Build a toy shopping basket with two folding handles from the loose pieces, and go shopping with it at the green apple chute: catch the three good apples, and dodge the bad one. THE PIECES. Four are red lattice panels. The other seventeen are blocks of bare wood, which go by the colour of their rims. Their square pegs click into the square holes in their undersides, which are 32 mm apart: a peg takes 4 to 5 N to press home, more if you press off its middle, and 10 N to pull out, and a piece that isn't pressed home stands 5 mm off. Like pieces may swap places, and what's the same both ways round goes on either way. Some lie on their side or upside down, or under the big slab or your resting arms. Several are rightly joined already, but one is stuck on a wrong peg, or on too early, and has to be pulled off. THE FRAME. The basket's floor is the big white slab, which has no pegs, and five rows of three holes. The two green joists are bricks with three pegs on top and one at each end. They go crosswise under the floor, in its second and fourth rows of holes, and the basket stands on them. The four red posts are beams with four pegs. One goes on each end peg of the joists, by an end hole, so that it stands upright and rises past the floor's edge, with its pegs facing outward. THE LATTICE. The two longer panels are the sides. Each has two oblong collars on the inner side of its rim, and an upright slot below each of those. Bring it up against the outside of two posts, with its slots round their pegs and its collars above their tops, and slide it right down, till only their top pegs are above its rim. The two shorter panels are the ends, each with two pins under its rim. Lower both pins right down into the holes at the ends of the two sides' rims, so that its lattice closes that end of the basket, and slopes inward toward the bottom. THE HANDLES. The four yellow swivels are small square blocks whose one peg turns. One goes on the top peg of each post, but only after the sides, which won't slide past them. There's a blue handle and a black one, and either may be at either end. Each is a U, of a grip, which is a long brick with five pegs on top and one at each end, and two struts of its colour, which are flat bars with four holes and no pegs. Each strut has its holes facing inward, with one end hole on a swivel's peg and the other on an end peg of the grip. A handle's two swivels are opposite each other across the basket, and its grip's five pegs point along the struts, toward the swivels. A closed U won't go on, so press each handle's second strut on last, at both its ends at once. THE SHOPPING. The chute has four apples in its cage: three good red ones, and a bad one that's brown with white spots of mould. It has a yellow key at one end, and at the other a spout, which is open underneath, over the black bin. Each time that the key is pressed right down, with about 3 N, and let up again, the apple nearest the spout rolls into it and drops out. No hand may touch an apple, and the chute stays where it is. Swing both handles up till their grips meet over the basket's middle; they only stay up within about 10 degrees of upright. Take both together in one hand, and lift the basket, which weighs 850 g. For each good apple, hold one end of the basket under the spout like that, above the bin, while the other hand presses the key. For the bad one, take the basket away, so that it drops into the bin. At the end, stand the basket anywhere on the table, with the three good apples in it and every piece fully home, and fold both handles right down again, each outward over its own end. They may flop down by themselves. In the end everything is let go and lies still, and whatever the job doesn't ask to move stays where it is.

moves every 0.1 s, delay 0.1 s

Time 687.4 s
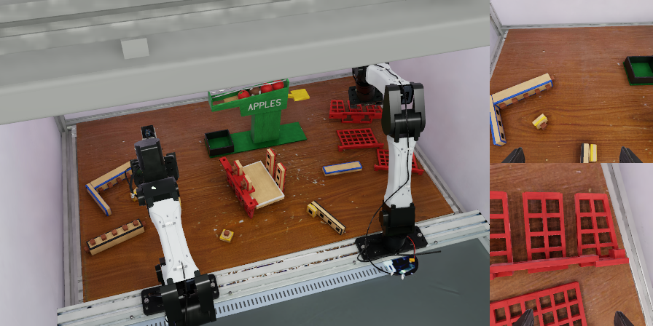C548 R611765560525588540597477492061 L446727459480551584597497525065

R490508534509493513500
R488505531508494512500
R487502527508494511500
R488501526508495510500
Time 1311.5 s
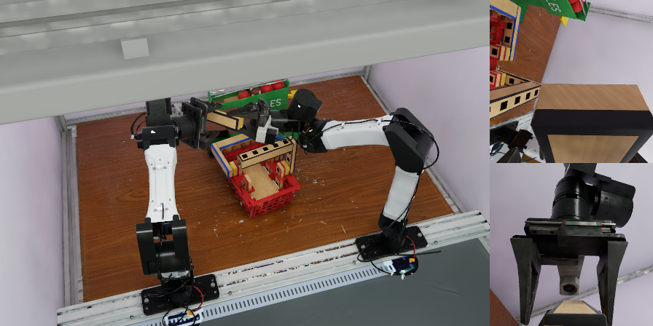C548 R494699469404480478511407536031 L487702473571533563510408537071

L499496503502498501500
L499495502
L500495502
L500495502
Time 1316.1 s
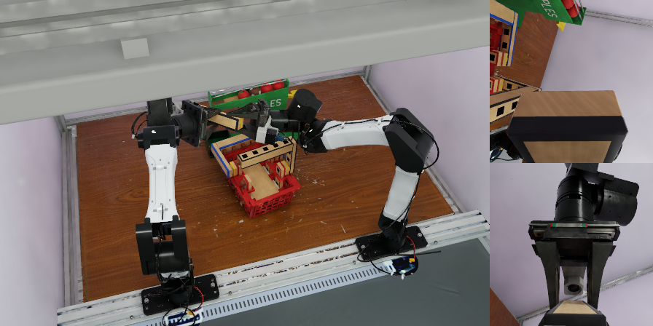C548 R494699469404481478510407536031 L487701474569532565511407535031

L500501499500500500470
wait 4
R500499500500500500520
R500499500500500500520
R499500500500500500518
L500502500
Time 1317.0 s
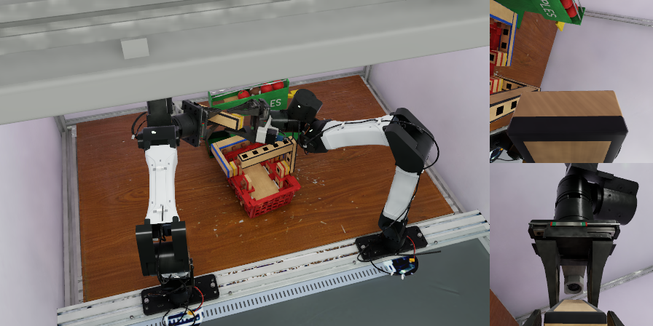C548 R494699469404480478511407536049 L487700474569532565511407534031

L500503501
L499503501
L500503501
L500503501
R504502501 L500503501
R509503503 L500502501
R516505504 L500502501
R519506503 L500502501
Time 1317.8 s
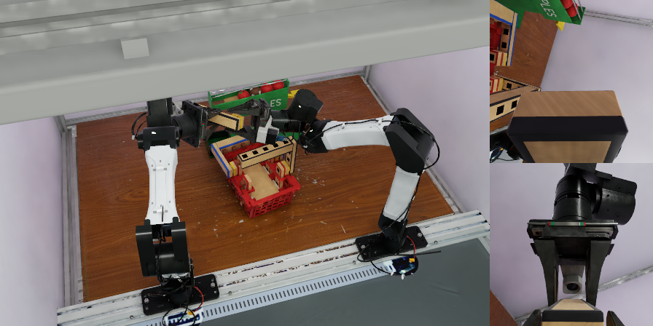C548 R494699469404480478511407536049 L487700474569532565511407534031

R519505503 L500502501
R513504501 L500502501
R511505500 L500502501
R510506500 L500502501
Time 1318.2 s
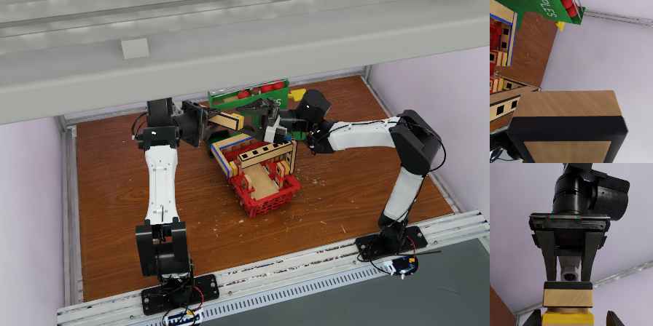C548 R499699470404479479513407535049 L487700474569532565511407535031

R511507500498498499500
R511506500
R511505500
R510505500499498499500
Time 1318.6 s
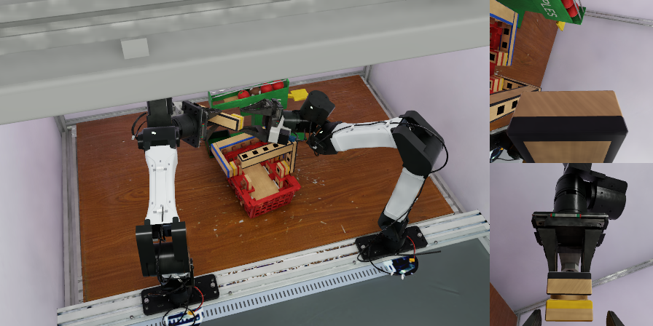C548 R502700471404479479513407535049 L487700474569532565511407535031

R507505500499498498500
R505505499498498498500
R503505499498498498500
R502506499498498498500
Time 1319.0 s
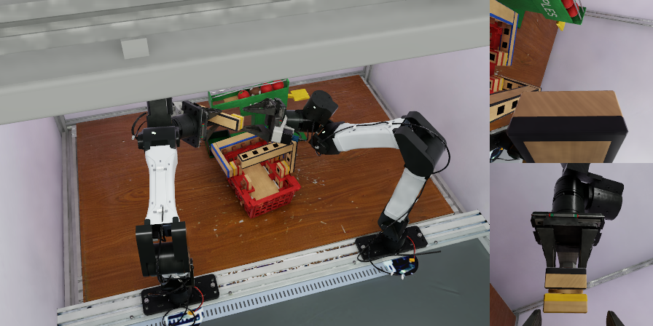C548 R503700471405479479514407534049 L487701474569532565511407535031

R502506499498498498500
R502506499498498498500
R502506499498498498500
R502506499498498498500
R502506500498498498500
R501504500
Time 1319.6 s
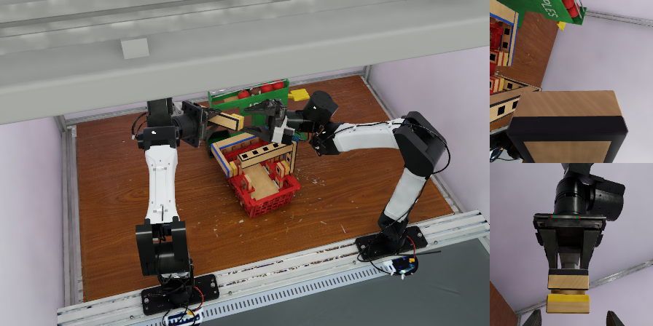C548 R504700470405479478512407535049 L487701474569532565511407535031

hold
hold
hold
hold
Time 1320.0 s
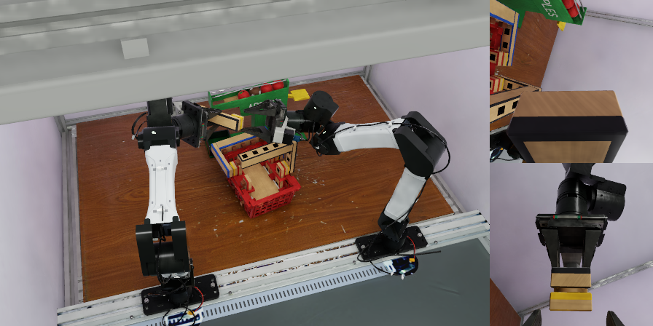C548 R504701470405480478511407536049 L487701474569532565511407535031

R500502504502502499522 L497502498501502502490
R500503508505503498522 L494505496503504504490
R498506517507505494511 L492510494507507508490
R496508525508507491500 L491514491509509512490
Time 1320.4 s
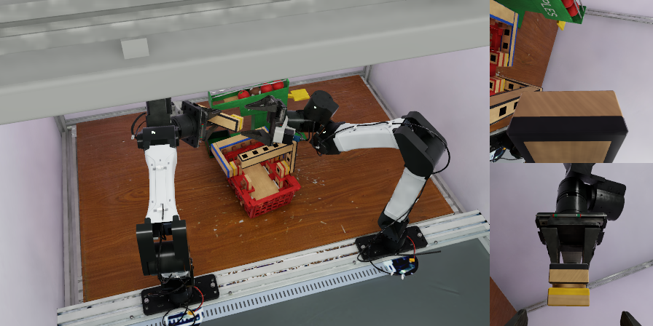C548 R504702472404481479511407535070 L487701474569532564513406533031

R493508529504507486500 L492519490512512514490
R491508529499506482500 L494521489514514516490
R491513525493505479500 L496524490516515516490
R493519522489504477500 L497523490517516517490
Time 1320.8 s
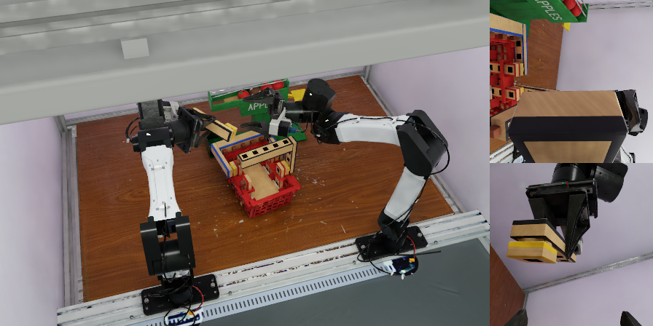C548 R503702480401492485503405532071 L483706473571534562527406520031

R495525517485503476500 L498522491518516516490
R496528515483503476500 L499521492519516516490
R498528512481503476500 L500521492520516515490
R500528510480503476500 L501521492521516514490
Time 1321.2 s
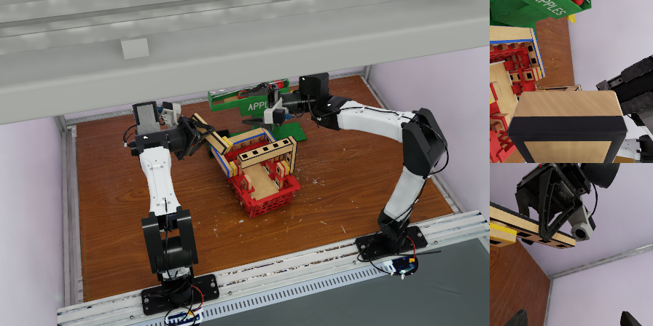C548 R502703485401509488487411544071 L482713471574535558543410499031

R503526507480503477500 L501520493521516514490
R506525505479504478500 L502519493522516514490
R508524502478504478500 L502518494523516513490
R509524500477504478500 L503519494524515513490
